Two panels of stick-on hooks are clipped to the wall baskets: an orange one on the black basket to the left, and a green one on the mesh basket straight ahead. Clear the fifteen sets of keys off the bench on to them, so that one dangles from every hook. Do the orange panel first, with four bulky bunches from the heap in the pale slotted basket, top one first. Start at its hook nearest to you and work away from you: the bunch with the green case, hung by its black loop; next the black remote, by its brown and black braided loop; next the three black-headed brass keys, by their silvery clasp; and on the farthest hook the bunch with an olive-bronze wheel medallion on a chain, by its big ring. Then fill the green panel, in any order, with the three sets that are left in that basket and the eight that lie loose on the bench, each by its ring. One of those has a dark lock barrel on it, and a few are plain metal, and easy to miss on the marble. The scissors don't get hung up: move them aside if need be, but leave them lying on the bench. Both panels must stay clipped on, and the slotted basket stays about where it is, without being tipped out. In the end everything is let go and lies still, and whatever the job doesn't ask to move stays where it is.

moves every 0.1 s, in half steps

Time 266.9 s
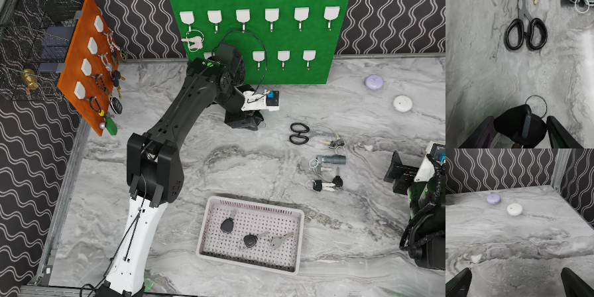C562 R590698338522533592597505475091 L499706373550586500488508401054

L500508500
L500508500
L488474503514482507500
L474440504531464514500
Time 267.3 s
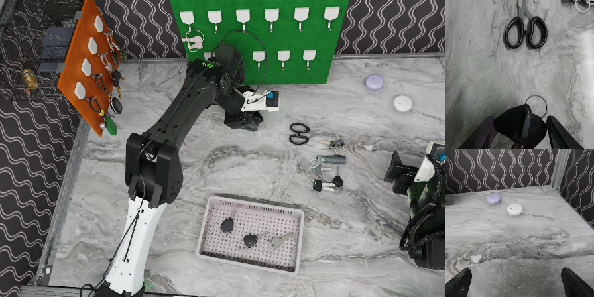C562 R590698338522533592597505475091 L497707371548588501490507401054

L466404508545446519500
L474362536565438514500
L475364554571432508500
L465392552566426504500
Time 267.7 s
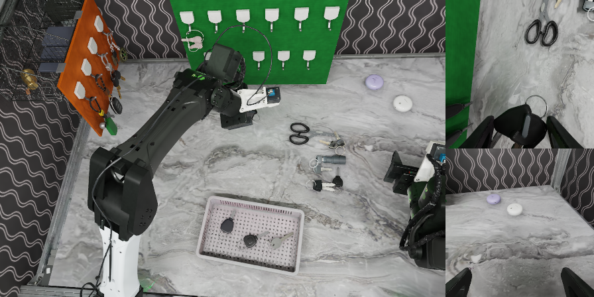C562 R590698338522533592597505475091 L494687369537586534512532406054

L457416549560422498500
L455420547560420492500
L457408547561420482500
L459394547566420474500
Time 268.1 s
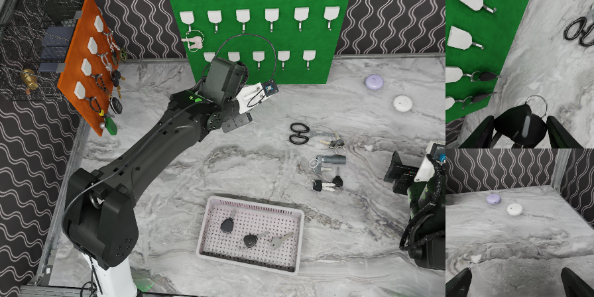C562 R590698338522533592597505475091 L489680370523578559536549421054

L459386545568422468500
L458388541568422464500
L456390537567424458500
L454392533567426454500
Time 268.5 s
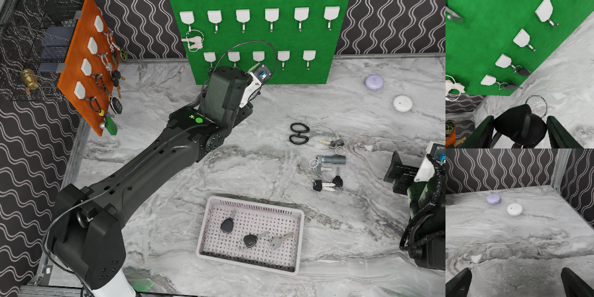C562 R590698338522533592597505475091 L484666373507554584566561455054

L452394527567428448500
L451392523567428444500
L451392517566430440500
L449394511566432438500
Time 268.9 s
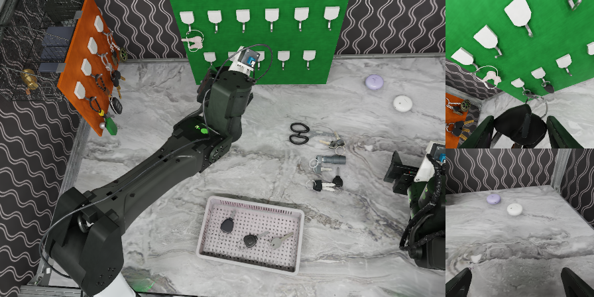C562 R590698338522533592597505475091 L480654376491531595586551492054

L448402507566434436500
L446412503564436434500
L450430507558442436500
L457446513552446441500
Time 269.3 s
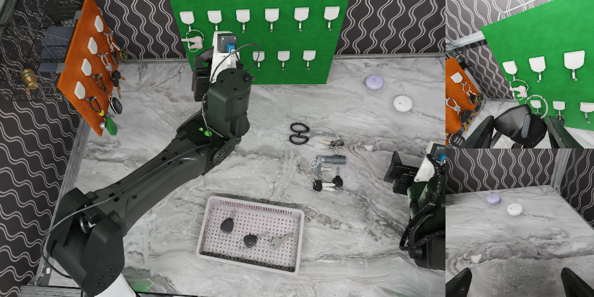C562 R590698338522533592597505475091 L474641376474512596594527522054

L470474536541458453500
L479494555532466464500
L486514567521476477500
L485528575513482485500
